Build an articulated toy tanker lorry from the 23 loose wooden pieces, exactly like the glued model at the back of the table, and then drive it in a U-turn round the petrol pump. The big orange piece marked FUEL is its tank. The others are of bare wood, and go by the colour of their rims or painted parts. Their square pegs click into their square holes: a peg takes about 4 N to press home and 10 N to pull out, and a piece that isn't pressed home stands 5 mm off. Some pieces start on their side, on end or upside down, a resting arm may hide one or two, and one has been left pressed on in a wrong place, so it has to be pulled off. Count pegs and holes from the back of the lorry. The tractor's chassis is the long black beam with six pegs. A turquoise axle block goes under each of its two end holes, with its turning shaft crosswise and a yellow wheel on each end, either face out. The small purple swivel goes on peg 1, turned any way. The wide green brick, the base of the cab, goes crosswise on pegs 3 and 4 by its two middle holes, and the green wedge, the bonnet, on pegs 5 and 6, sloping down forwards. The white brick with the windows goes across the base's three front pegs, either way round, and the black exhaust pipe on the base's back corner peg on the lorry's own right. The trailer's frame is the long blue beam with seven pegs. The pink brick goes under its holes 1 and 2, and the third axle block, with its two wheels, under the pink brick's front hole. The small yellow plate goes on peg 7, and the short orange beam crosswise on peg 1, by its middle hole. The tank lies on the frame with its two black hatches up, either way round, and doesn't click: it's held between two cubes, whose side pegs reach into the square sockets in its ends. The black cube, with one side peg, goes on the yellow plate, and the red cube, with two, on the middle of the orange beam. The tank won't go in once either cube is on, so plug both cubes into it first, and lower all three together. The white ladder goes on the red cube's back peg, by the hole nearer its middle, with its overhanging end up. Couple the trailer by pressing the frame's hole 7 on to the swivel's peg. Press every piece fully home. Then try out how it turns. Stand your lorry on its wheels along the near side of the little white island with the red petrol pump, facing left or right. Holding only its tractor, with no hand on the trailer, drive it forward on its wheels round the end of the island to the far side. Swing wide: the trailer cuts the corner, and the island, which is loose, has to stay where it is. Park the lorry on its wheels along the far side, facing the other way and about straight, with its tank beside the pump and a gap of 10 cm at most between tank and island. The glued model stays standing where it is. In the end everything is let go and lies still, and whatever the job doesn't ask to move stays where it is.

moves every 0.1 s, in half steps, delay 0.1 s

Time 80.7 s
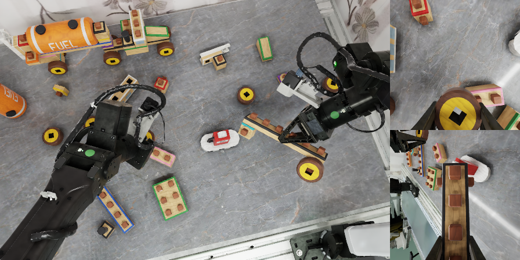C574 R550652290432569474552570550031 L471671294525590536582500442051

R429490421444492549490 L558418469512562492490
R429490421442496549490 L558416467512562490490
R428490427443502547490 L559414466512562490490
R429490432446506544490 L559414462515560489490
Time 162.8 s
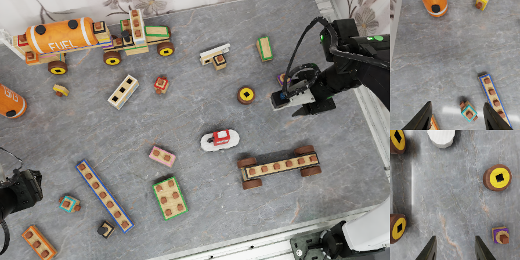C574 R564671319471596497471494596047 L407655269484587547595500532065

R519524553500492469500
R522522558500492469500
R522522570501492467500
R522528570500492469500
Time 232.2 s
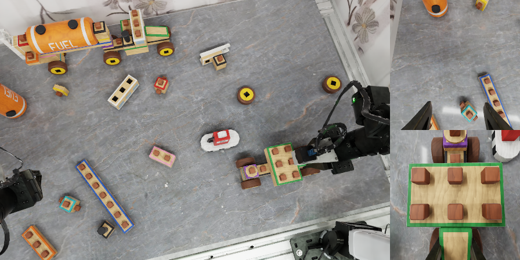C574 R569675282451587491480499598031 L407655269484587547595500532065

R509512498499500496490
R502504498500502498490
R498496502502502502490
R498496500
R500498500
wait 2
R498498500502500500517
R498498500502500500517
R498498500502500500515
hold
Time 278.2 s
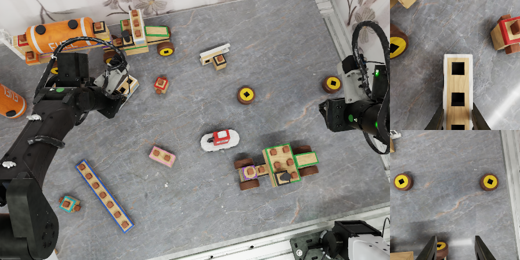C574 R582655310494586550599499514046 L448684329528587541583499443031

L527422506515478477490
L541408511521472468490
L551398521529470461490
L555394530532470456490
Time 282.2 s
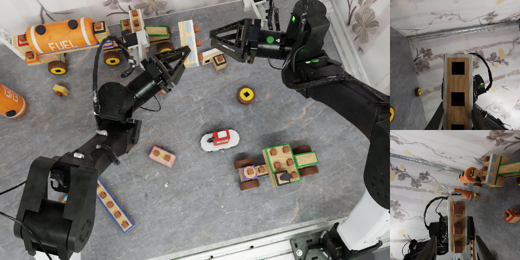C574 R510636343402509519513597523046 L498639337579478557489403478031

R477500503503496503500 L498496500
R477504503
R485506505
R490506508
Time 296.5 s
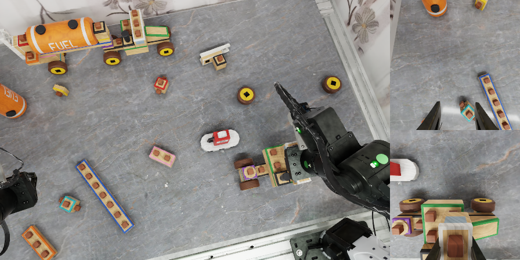C574 R560662282494596526598500521031 L407655268485587548595499532042

R492498509
R492498507
R493498505
R495500503
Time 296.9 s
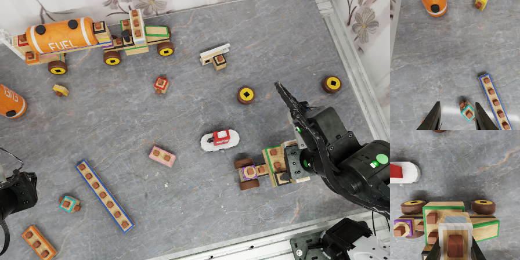C574 R559662282494596527598501521031 L407655268485587548595499532042

R496500501
hold
hold
hold
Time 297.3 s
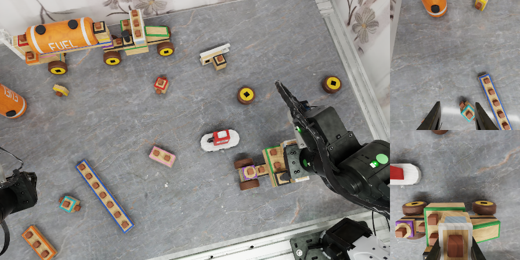C574 R559662283493596527598501520031 L407655269485586548595499532042

hold
hold
hold
R498498500
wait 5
R500500500
R500502500498498500490
R500504500
R500504500
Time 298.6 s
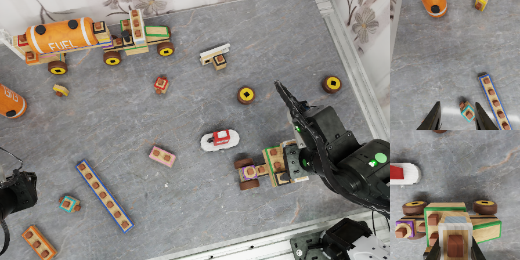C574 R559663283493596527598502520031 L407655269485586548595499532042

R498506500497498497490
R498506500
R498508500
R500510500497498497490
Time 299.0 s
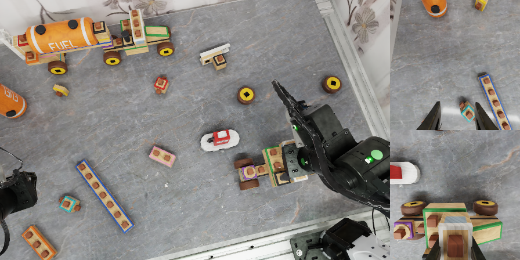C574 R559663283494597525598501520031 L407655269485586548595499532042

R500508500
R502508500
hold
hold
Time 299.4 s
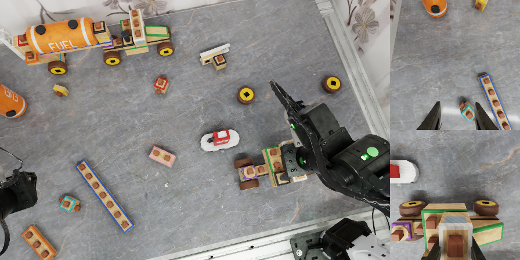C574 R559664283495597524598500520031 L407655269485586548595499532042

hold
R504512489495500497490
R511526478487500493490
R517536469482500490490
R523546460478500487490
R526552454474500486490
R530558447472500486490
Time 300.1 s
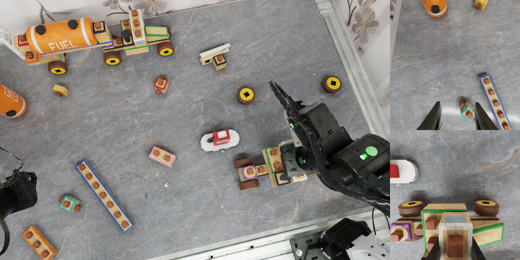C574 R559665283495597523598500520031 L407655269485586548595499532042

R529558449472500486490
R527554451474500486490
R519536467482500490490
R510518482493500496490
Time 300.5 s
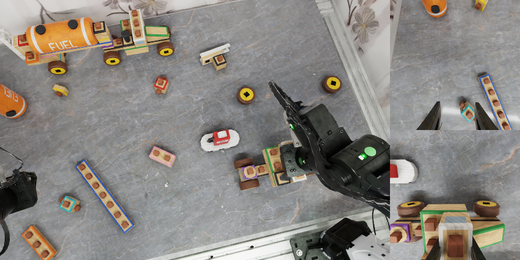C574 R559665283495597524598500520031 L407655269485586548595499532042

R504508493498500498490
R500500502502500500490
R500504500
R500506500
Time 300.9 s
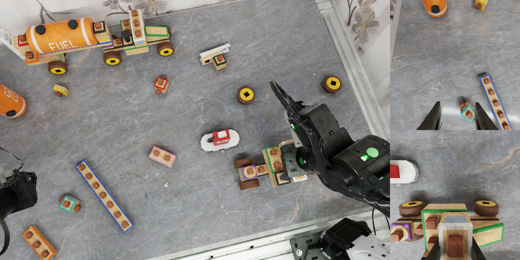C574 R559664283495597524598500520031 L407655269485586548595499532042

R500508500
R500508500
R500508500
R500508500
R500508500
R500508500
R500508500
R500508500
R500506500
R500506500
R500506500
R507520485491500496490
R517532471483500492490
R523544460478500489490
R527554449472498486490
R533556440469498483490
R537556432465500480490
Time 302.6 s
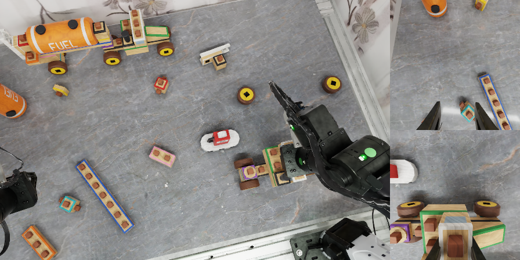C574 R559666283495597524598500520031 L407655269485586548595499532042

R535554434467500483490
R534552436467500483490
R523530460480500490490
R510512480491500496490
R504500493496500499490
R498492502502500502490
R498494502
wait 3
R498498500500500500517
R498498500500500500517
R498498500500500500515
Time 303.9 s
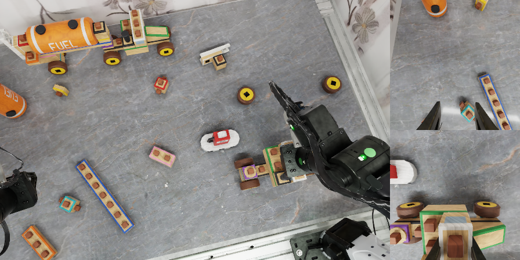C574 R559666283495597524598500520039 L407655269485586548595499532042

R503494497
R503494497
R503494497
R501486494
R503478495
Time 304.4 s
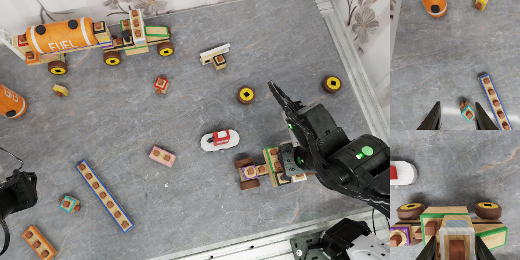C574 R559666283495597524598500520047 L407655269485586548595499532042

R503464495
R503454495
R502454492
R504458491
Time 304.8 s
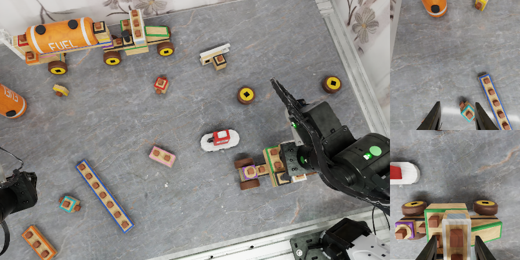C574 R559662283495597524598500520047 L407655269485586548595499532042

R504474491
R504484491
R504492493
R501492494
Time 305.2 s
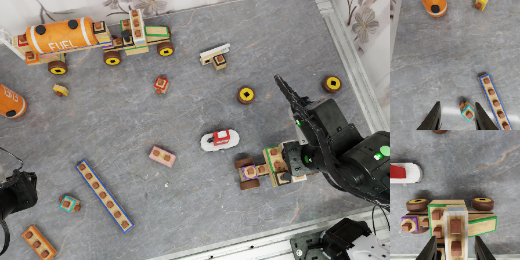C574 R559659283495597524598500519047 L407655269485586548595499532042

R500492498
R500492498
R498492500
R498494500
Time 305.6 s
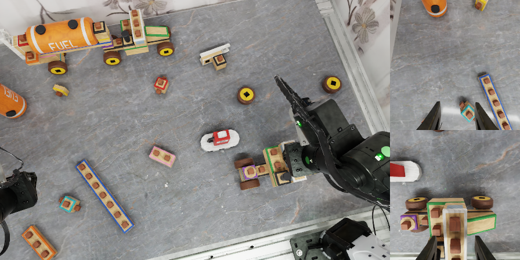C574 R559658282495597524598500519047 L407655269485586548595499532042

hold
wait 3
R502492500503500503500 L513506497498498498500
R502484500509500506500 L524514491497496495500
R503478503518500510500 L545526483492492490500
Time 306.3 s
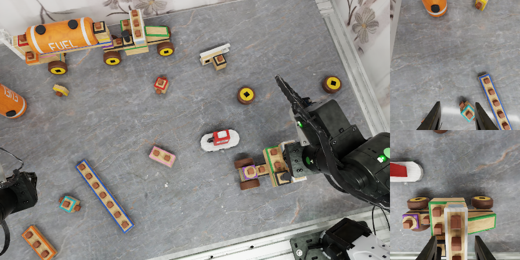C574 R559657282494597525598501520047 L407655268485587547595499532042

R505478507523500515500 L562532477490488488500
R509488514527500516500 L574532471487482485508
R514500521529502517500 L575534465485476483508
R513504527528500514500 L562530466485474484505
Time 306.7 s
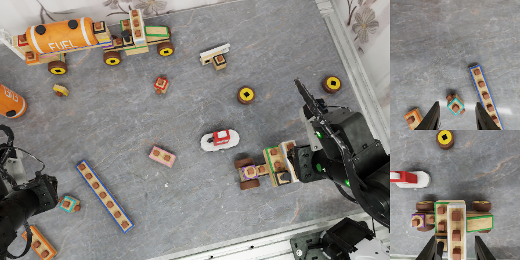C574 R560652282487592537598506519047 L417661266489590542594495535047

R512504537530498513500 L561530462482470488500
R515504546534496513500 L566530459482468490500
R516506548534496511500 L566530459481468492500
R524506560539498508500 L565534455480464496500
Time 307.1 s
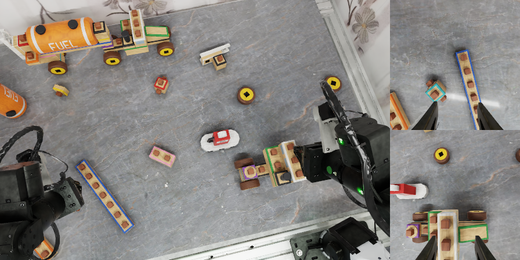C574 R564653285483585550598510517047 L429666262492594534590492543050

R529504574544498503500 L563536454480462500500
R526504571541498501500 L550534458483468503500
R531498576530496494500 L535532460485470505500
R532492579523496489500 L524528466490472508500
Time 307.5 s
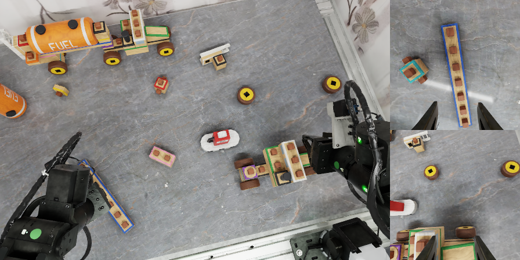C574 R571655293484576563599509515047 L441671258491596526585494553050

R536492579517498487500 L520524472490476508500
R533496573513498486500 L518522473492482509500
R527486563506496489500 L509526479494484509500
R523480556500494490500 L502530482494486509500
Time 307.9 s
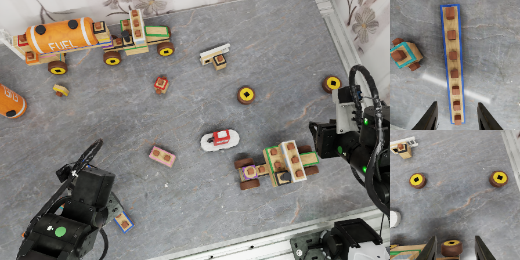C574 R577658301490576564599503513047 L446674255487597522580496560050

R518476549496496491500 L499530485494488507500
R515490534491496494500 L498524491497490505500
R511504517491496496500 L499514496499494506500
R512510509489496496500 L497514497499496506500
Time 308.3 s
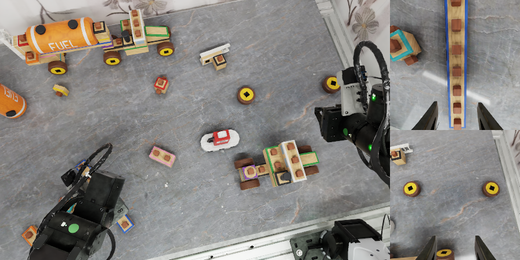C574 R579654308492578563599499513047 L447678254485597520577499564050

R509508508486496497500 L495516497499498506500
R510504512484496497500 L493518494499498506500
R508504510486498499500 L493516494499500506500
R509508508484498499500 L493510494
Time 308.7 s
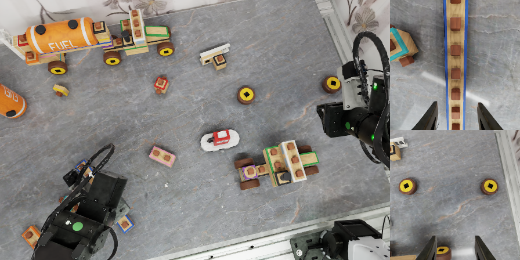C574 R581654309494582558599498513047 L447681254485597520576499565050

R509512504482498498500 L493506494
R507510504486496499500 L493504494497500505500
R506510501490496500500 L493504492497500505500
R502510498494496501500 L492502490497500505500
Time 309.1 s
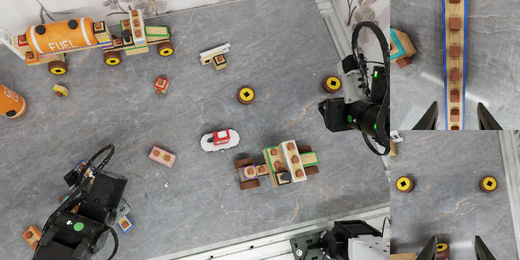C574 R582654310494585552599498513047 L447681255485597521576498565050

R502508502 L492502490497500505500
R501508504 L494502490497500505500
R503506507 L495502493
R503504507 L497500493
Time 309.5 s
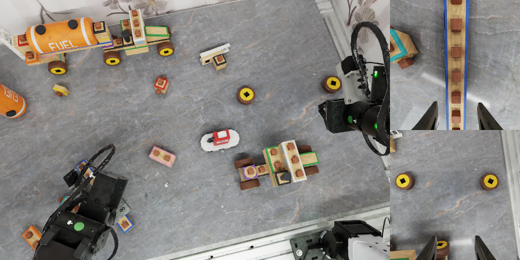C574 R582655309494587550599499514047 L447681254484596521576499565050

R501500506 L497502493
R499498504 L499500496
hold
hold
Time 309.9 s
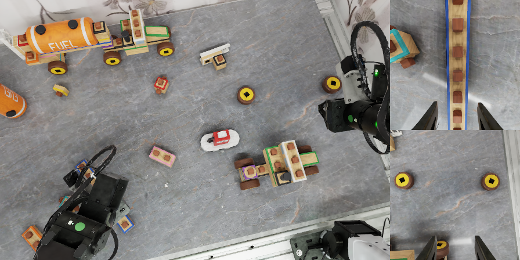C574 R582656310493587549599499515047 L447681254483596520576500565050

hold
hold
hold
L500514502
L499524504
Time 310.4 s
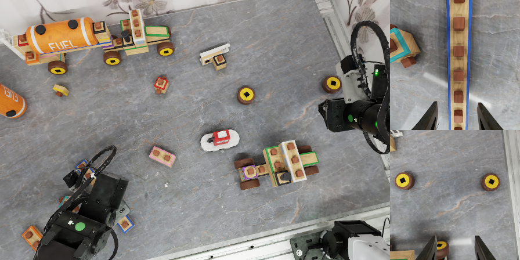C574 R582655310493587549599499515047 L446682254483596520576501565050

L497526503
L498524508
L501518515
L501518515
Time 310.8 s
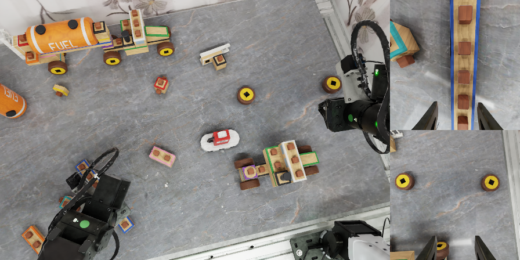C574 R582655310493586550599499515047 L446686252482597517576503565050

L501518515
L499518514
L499518512
L499514512
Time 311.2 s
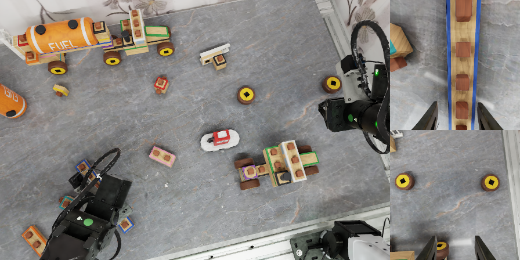C574 R582655310493586550599499515047 L446689253482597518576503565050

L499508512
L499502512
L498500510
L496500507
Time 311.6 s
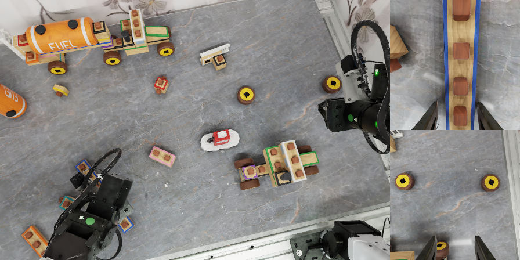C574 R582655310493586550599499515047 L446690253482597518576502565050

L497500505
hold
hold
hold
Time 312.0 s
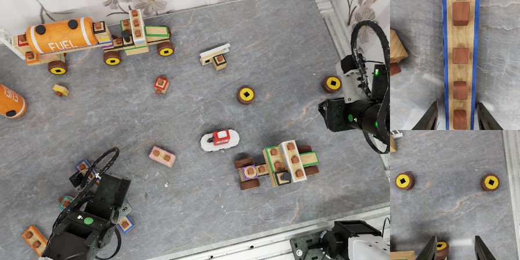C574 R582655310493586550599499515047 L446690254482596519577501564050

L502500500500500500460
L502500498500498500460
L502500498500498500468
L500500498498500500470
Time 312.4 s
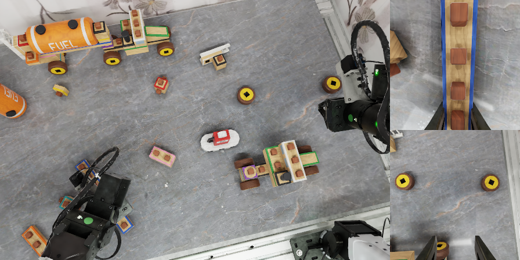C574 R582655310493586550599499515047 L446690254482596520577501564031

L500500498498500500470
L500500498498500500470
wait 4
L502482502
L502464502
L515446524500494498490
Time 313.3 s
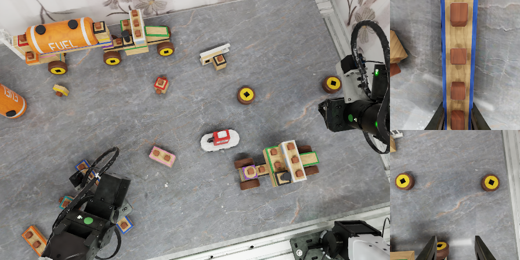C574 R582655310493586550599499515047 L446690254482597519577502564031

L526434549504488499490
L541442568505482497490
L544460571502478500490
L543476567498476502490
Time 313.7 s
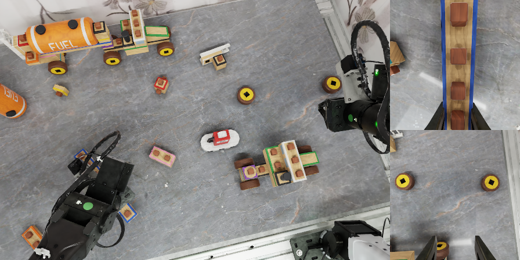C574 R582655310493586550599499515047 L450681263483597520573499568031

L528484541498482502490
L527480547500480502490
L528476549500476502490
L541472568501474504490
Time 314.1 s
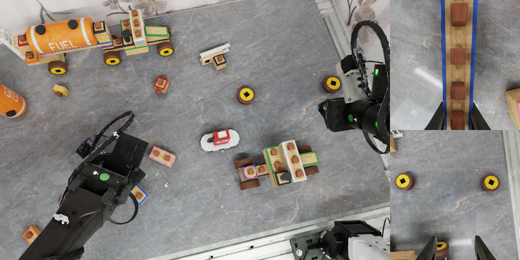C574 R582655310493586550599499515047 L456679271482597516566500575031

L532478552503480503490
L529474547501478504490
L525474544499476506490
L534470561498474508490
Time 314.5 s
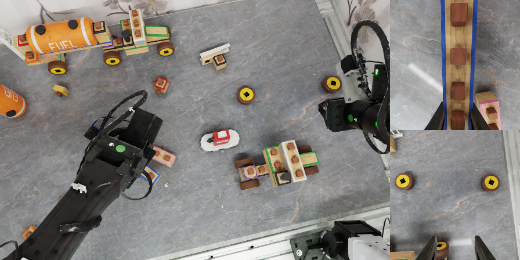C574 R582655310493586550599499515047 L462676282482597515557498582031

L536470561501478506490
L528472549498480508490
L519476535498482510490
L509484516496486509490
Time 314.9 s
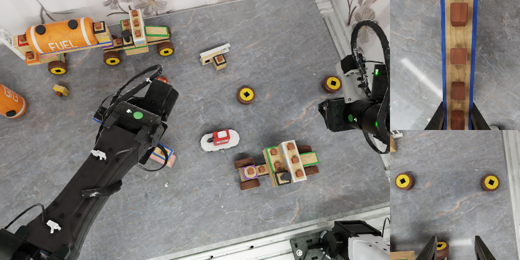C574 R582655310493586550599499515047 L469672294481597514548497587031

L506496510496490509490
L505504507496492509490
L505508513498494508490
L507506514500496508490
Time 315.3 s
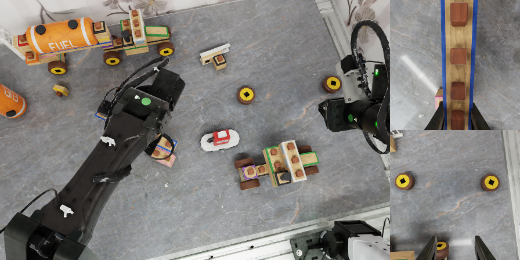C574 R582655310493586550599499515047 L471671297479597512543498590031

L504502509500496508490
L503504507501498506490
L500508502501498506490
L498512500501500506490
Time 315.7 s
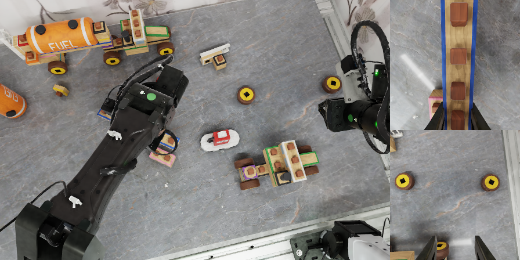C574 R582655310493587550599499515047 L472673299479597511542499591031

L498518500501500506490
L498518500501500506490
L498516500501500506490
L498512500501500506490
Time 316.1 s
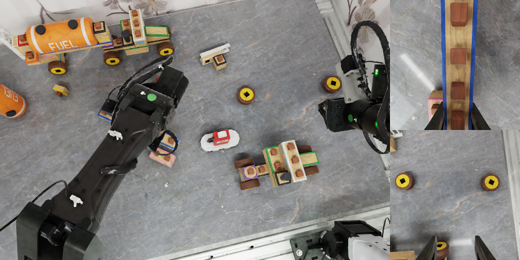C574 R582655310493587550599499515047 L472674299479597511541499591031

L498510500501500506490
L497508497501502506490
L497508497501502506490
L498504500
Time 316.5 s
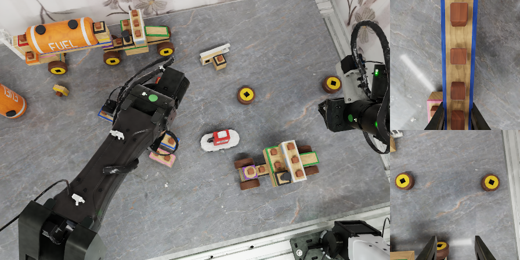C574 R582655310493587550599499515047 L472675299477597511541499591031

hold
hold
hold
hold
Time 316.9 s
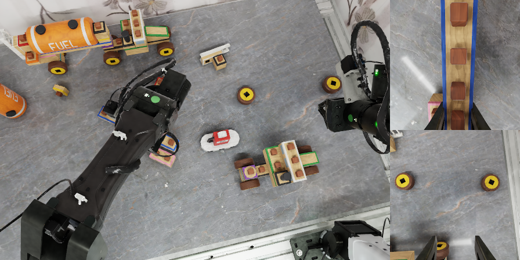C574 R582655310493587550599499515047 L472675299475596511542500591031

hold
L498500491
L492502482502498498490
L487504473
L488492471505498495490
L494474482512500492490
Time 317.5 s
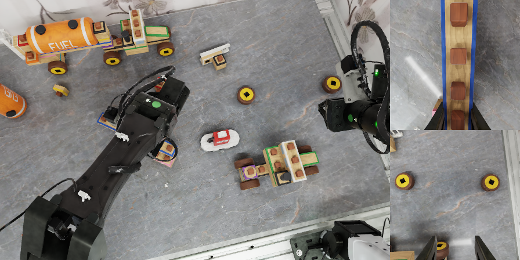C574 R582655310493587550599499515047 L470680295474596508541504591031

L496468489514500491490
L498470491512500492490
L496476491510498494490
L496480489508498493490
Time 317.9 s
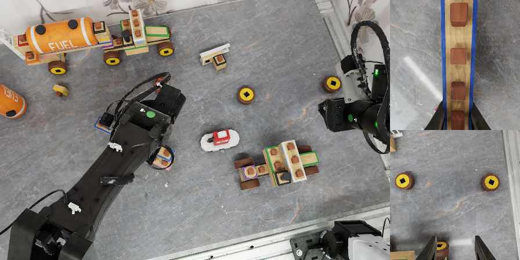C574 R582655310493587550599499515047 L469679292475596511541501591031

L494480489508498493490
L497478493508498493490
L499478496506500493490
L500478498505500495490
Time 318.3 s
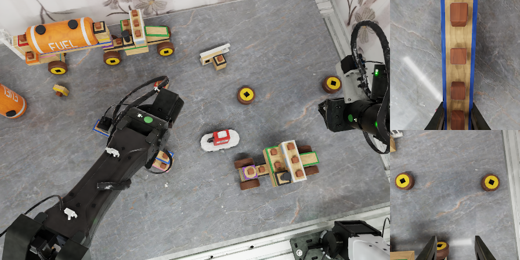C574 R582655310493587550599499515047 L468680291475596511541500591031

L500478498505500495490
L501478496503500495490
L500478498503500495490
L500480498
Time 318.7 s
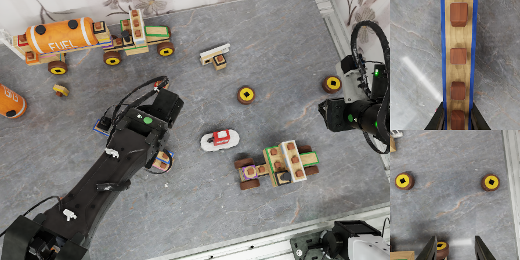C574 R582655310493587550599499515047 L468679291476596512541499591031

L503486497
L501496494
L501502494
L499504494
